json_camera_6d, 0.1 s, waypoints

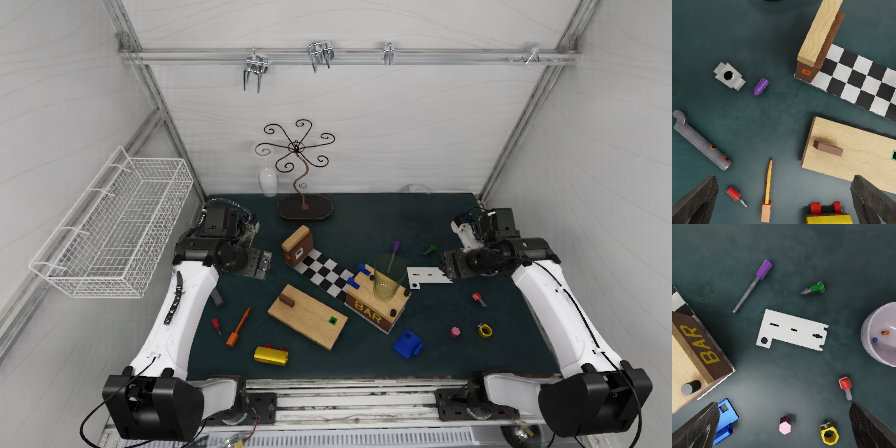R 327 103 799, -13 22 97, 97 -18 18, 95. L -226 100 787, 9 20 98, 97 18 -13, 94. Camera 887, 1 -65 -76
{"right": {"position": [0.327, 0.103, 0.799], "rotation": [-0.216, -0.958, 0.189, 0.967, -0.183, 0.176], "gripper": 0.095}, "left": {"position": [-0.226, 0.100, 0.787], "rotation": [0.206, -0.962, 0.176, 0.974, 0.185, -0.130], "gripper": 0.094}}

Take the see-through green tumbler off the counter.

{"right": {"position": [0.298, 0.112, 0.802], "rotation": [-0.326, -0.940, 0.097, 0.883, -0.266, 0.386], "gripper": 0.095}, "left": {"position": [-0.226, 0.100, 0.788], "rotation": [0.209, -0.963, 0.171, 0.973, 0.188, -0.132], "gripper": 0.094}}
